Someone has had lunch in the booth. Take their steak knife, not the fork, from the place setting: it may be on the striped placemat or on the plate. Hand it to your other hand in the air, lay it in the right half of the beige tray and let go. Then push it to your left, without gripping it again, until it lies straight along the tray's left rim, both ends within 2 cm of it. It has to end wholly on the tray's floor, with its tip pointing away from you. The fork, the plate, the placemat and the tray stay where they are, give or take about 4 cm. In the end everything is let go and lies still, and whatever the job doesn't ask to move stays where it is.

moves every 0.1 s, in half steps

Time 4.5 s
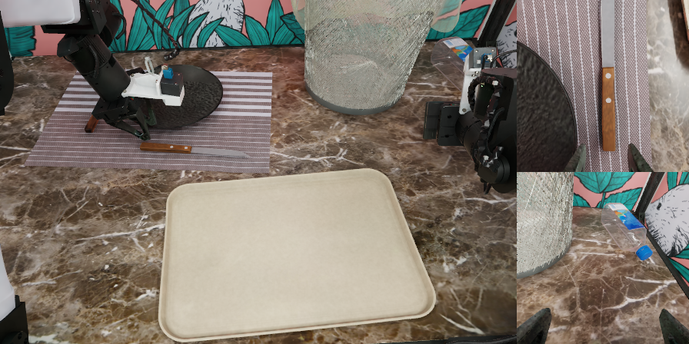C549 R583618389520540590598486484091 L447629387534594499488503401032

L502534498493496512500
L498526504497494510500
L498528504497494510500
L500532502498496508500
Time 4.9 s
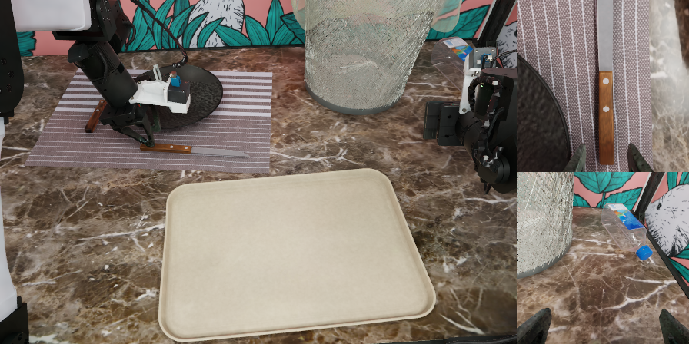C549 R583618389520540590598486484091 L448632386532595497489501401032

L500532500498496508500
L498532500498496508500
L498534498496496508500
L498536496496496508500
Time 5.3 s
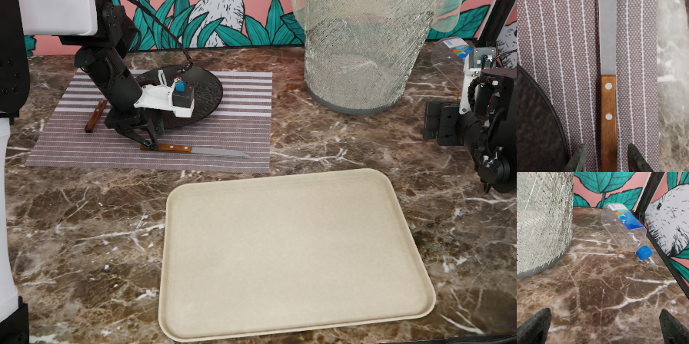C549 R583618389520540590598486484091 L449635387531595497488500401032

L496530496496496508500
L496522496496496508500
L494516498498496506500
L494514498498496506500
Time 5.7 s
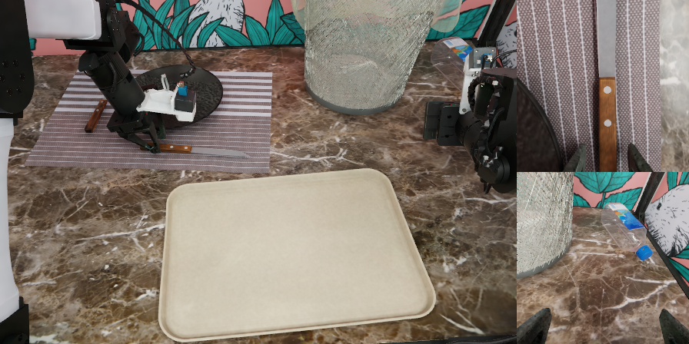C549 R583618389520540590598486484091 L450636387530595496489499401032

L494514498498496506500
L494512498498496506500
L494512498498496506500
L496510496
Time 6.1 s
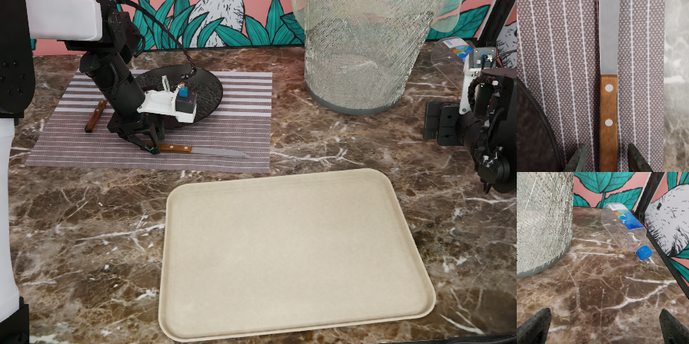C549 R583618389520540590598486484091 L449637387528596496490499401032

L496506498
L498502498
L500500500
hold
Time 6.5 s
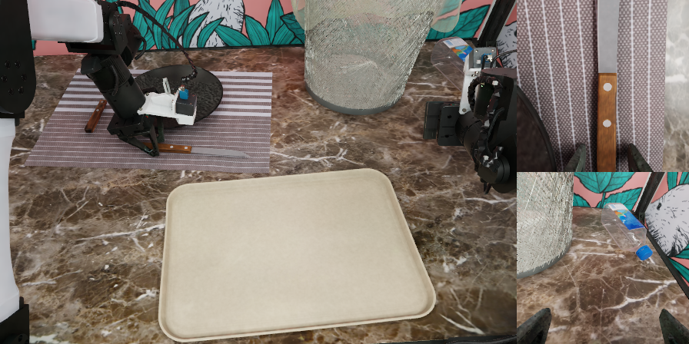C549 R583618389520540590598486484091 L449638386527596495491498400032

hold
R500500500500500500460 L500500500500500498468
R500500500500500500460 L500500500500500498468
R500500500500500500474 L500500500500500498486
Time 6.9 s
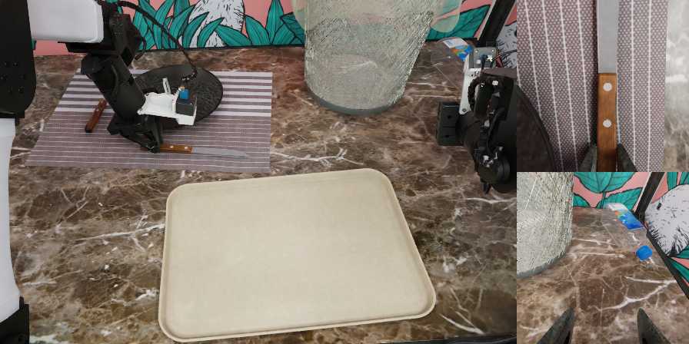C549 R583618389520540590598486484051 L449638386527596496491498400014

R500500500500500500494 L500498500500502498487
L500500500500500498486
hold
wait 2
R495494488498494508500 L502486500
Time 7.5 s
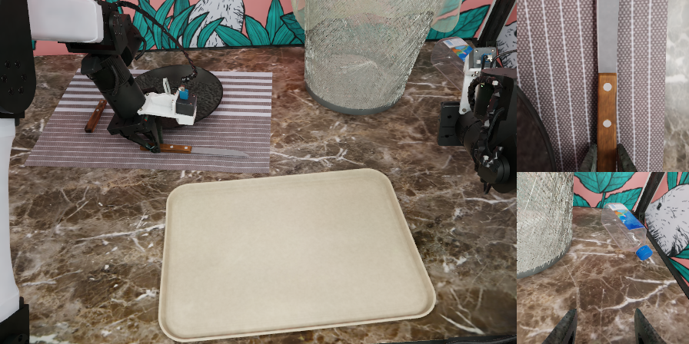C549 R583618389520540589598486484047 L449638386527596496491498400014

R487488477493490514500 L502474498
R474476460491480523500 L506454496493494492490
R467466450488476533500 L510432495487488485490
R458474441482472539500 L516416493482480475490
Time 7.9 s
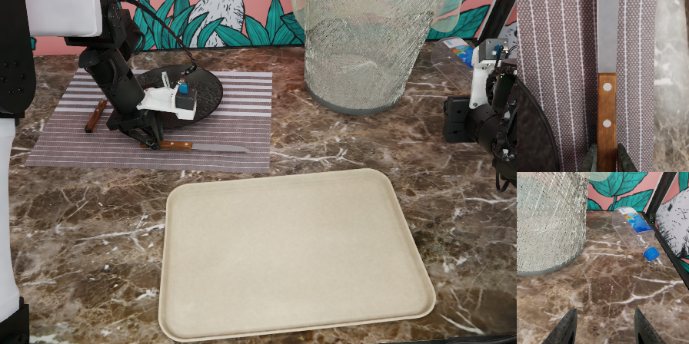C549 R580612385508542590600495493047 L450634386530595493492495400014

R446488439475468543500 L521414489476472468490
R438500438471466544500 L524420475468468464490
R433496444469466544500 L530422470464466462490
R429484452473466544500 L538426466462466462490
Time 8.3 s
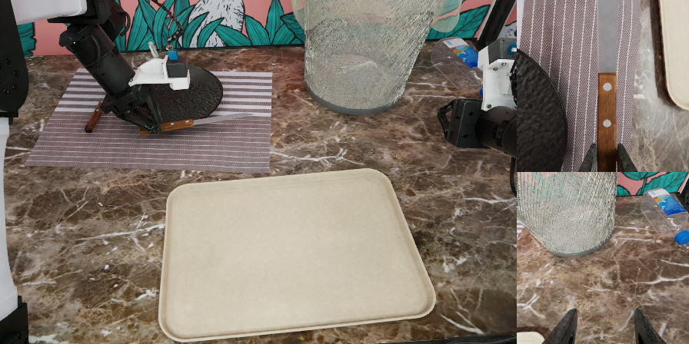C549 R572610376486551585599514508047 L452624384545588488505484401007

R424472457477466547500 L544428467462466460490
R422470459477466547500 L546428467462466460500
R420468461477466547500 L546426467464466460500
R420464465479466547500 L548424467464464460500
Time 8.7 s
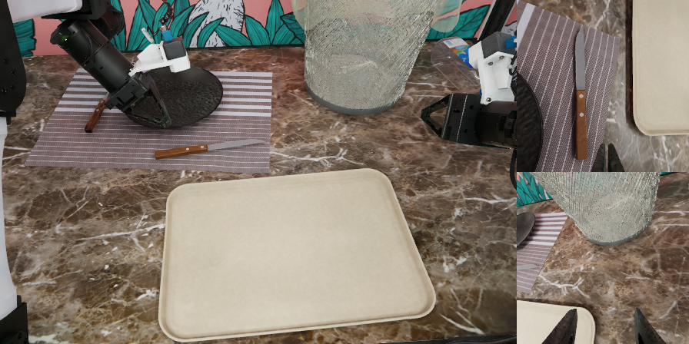C549 R562606371463555575592535520047 L458618380562577482515466407000

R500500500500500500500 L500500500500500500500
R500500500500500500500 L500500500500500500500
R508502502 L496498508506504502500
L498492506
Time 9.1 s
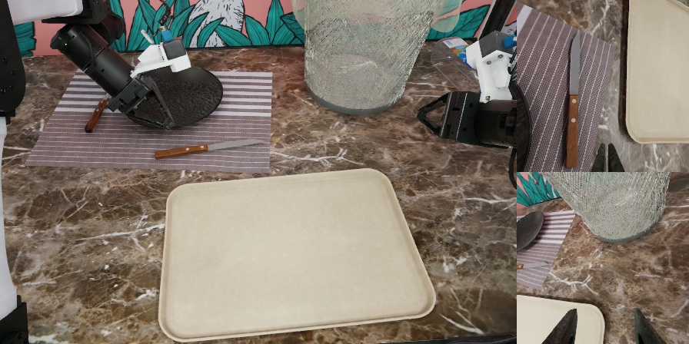C549 R561606371461555574590538520047 L459618379564574481517462409000

L498492504
L492500507509502509534
L483506511515502517534
L473522516522504529524
L465526520530504540500
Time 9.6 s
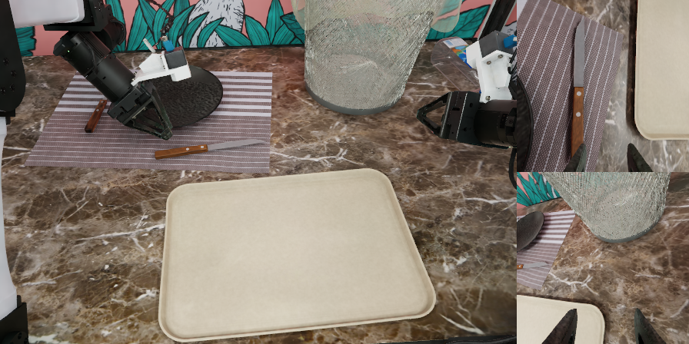C549 R561606371461555574590538520047 L457623379558579482518466408032

L468524526537504546500
L478520529543504549500
L488520533547504549500
L492520538545504547500
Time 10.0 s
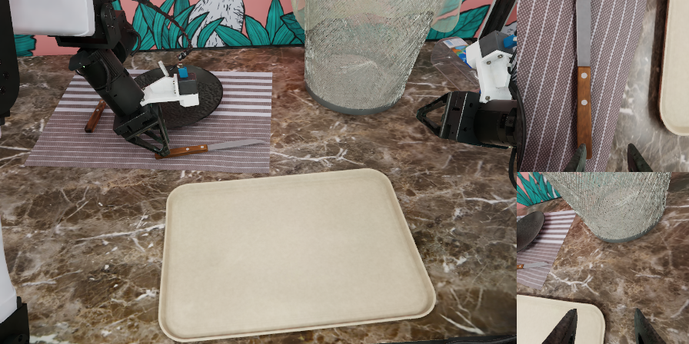C549 R561606370460555574590538520047 L455631378539591491519482404032

L492508540540500537500
L491502542531498524500
L492494540525496516500
L494490534519496509500
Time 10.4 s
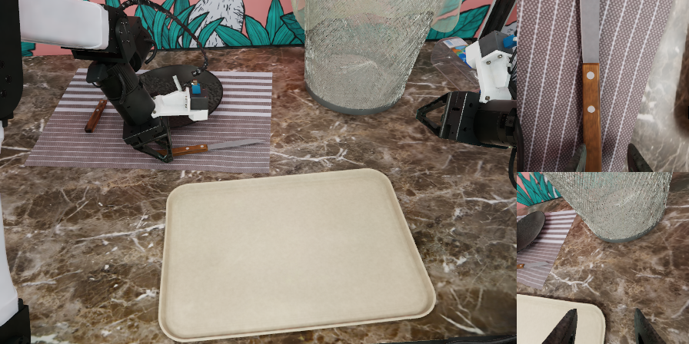C549 R560606370460555574590538521047 L455636381529596499519493402032

L498496526516498507500
L501496518512498507500
L503496516510498505500
L505500514508498504500
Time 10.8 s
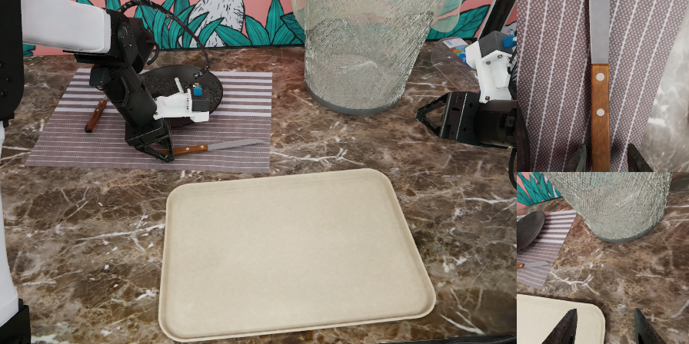C549 R560606370460555574590538521047 L455637382528596502520496402032

L503504512506498504500
L503502512506498504500
L501502510506498504500
L500502508
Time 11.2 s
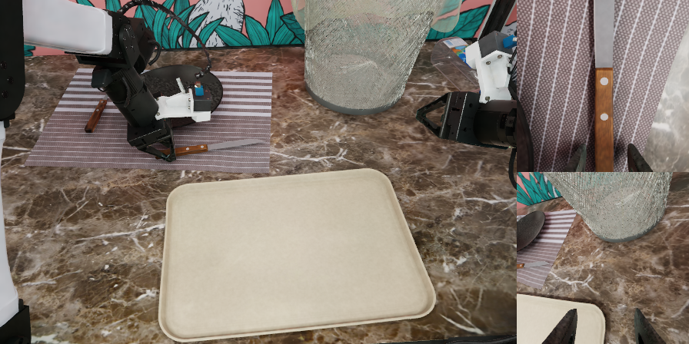C549 R560606370460555574590538521047 L455638382528596503520497402032

L500500506
L500498508
L500496508
L500496508
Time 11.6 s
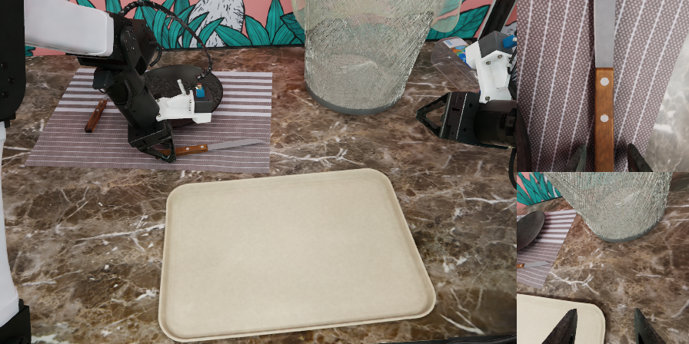C549 R560606370460555574590538521047 L455638382527596504520498402032

L500496506
L500496506
L500496504
L500496504
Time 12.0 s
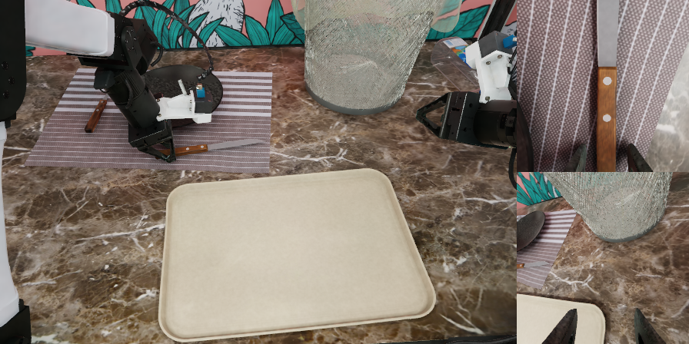C549 R560606370460555574590538521047 L455638383526597504521499402032

L500496504
L500496502
L502496502500500498468
L502496502500500498468
L502496502500500498485
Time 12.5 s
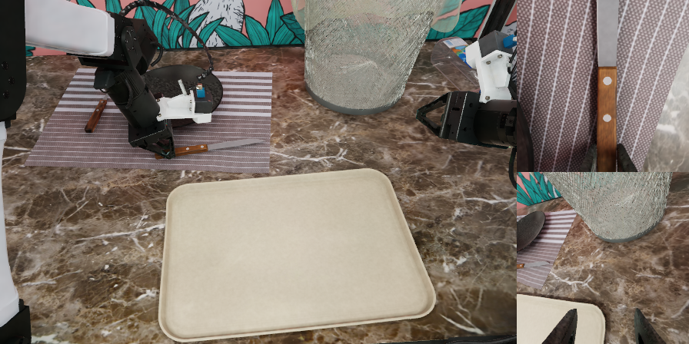C549 R560606370460555574590538521047 L455638383526597504521499402015

L502496502500500498486
L502496502500502498486
L502496502500500498486
L502496502
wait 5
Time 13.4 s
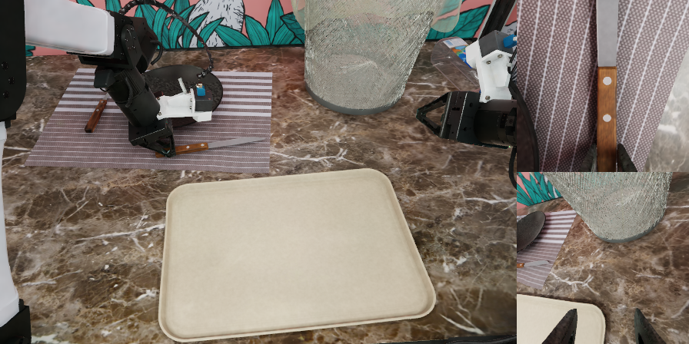C549 R560606370460555574590538521046 L455638383526596505521499402014

R490498499498496504500 L500486500
R480494499495492510500 L500474500
R464490496493486518500 L502456498495496492490
R454490493489482523500 L506440492489490481490
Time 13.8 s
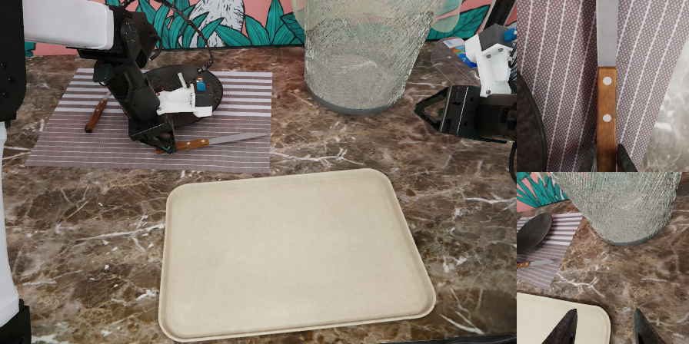C549 R558603371456553573588541524046 L456635384528596504521498402014

R444494491484480529500 L513428487482482471490
R441496488480478531500 L513426481476476464490
R441496486480478531500 L518424473472474460490
R441496486480478531500 L524424467471474458490
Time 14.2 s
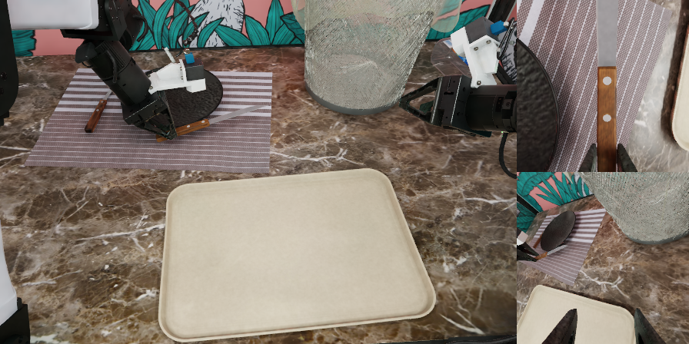C549 R551601370442550565579552531046 L458626383543590499530485406014

R439496486480478533500 L532424462469474458490
R439494486480478533500 L536420462471474456490
R439490488480476533500 L540418462471472454490
R440484490484476533500 L542416465473472454490
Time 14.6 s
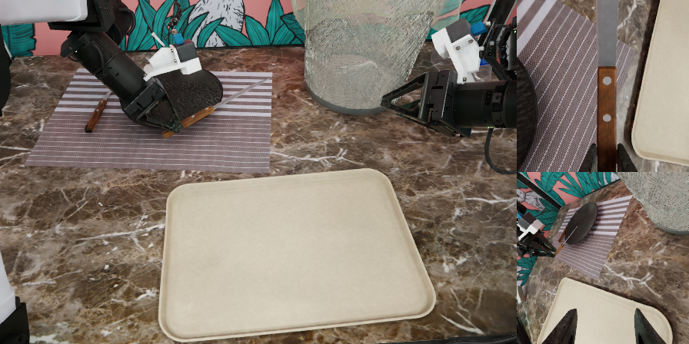C549 R542599368429546553568566533046 L462618380560580493536465414014

R440482492484476533500 L545418461473472454490
R440482490484476533500 L545426455471472454490
R440482490484476533500 L545436451469472454490
R440482490486478533500 L547438457469472452490
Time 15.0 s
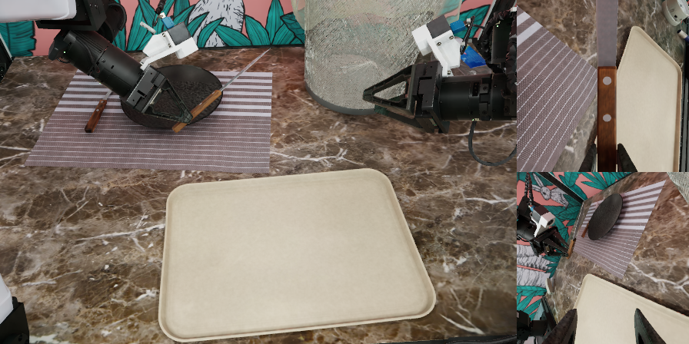C549 R534596368418538542553577535046 L468609374575566492539446425014

R440482490486478531500 L548438461473472452490
R442480490486476531500 L550438463473472452490
R444480491486476531500 L552438465475472452490
R444478493486476531500 L556438467477472450490
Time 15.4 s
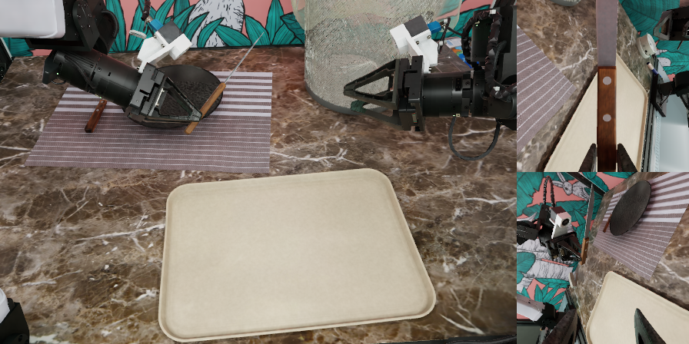C549 R526594366409528531538585535046 L474604367587549496538428442014

R444478491486476533500 L560440468479474451490
R444476491486476533500 L560440472479474451490
R446476491486476531500 L557436477481476449490
R447476489486476531500 L555434481483476449490
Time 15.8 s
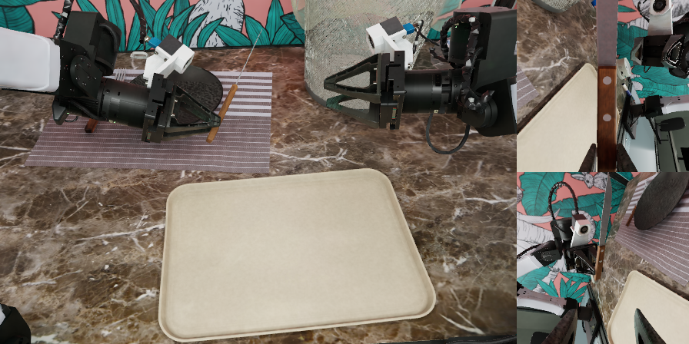C549 R518591365403516519521592532046 L482600360595531504530414459014

R462482492491484523500 L540440494492484461490
R466482492491484521500 L539438492496484462490
R470482492493486520500 L537436490498484464490
R468490492491486517500 L533440484500484466490
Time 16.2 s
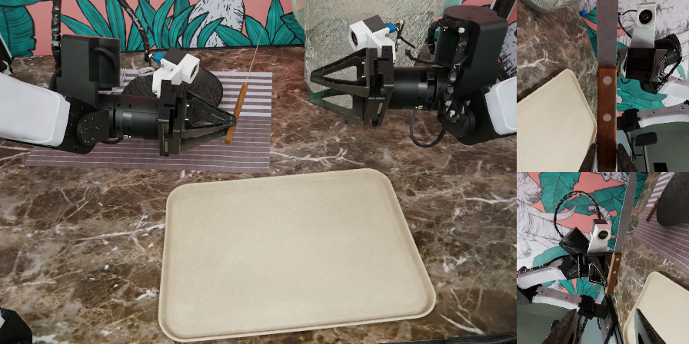C549 R512588365401506511509595530046 L488598357598517509519406472014

R476496495491490513500 L522444495506484474490
R480494497493492512500 L516446501509482479490
R484492497495492510500 L514452503509482481490
R482496497493492510500 L514462497507484482490
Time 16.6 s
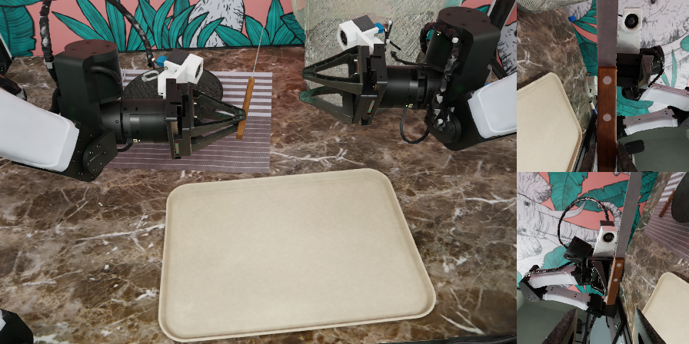C549 R509586364400500506502596528046 L491594356599509513512404476014

R482500497493494510500 L512464495507484482490
R482504497491494509500 L510468497505484484490
R482504499492494507500 L510472497505484484490
R486502499494496508500 L508474498505484486490
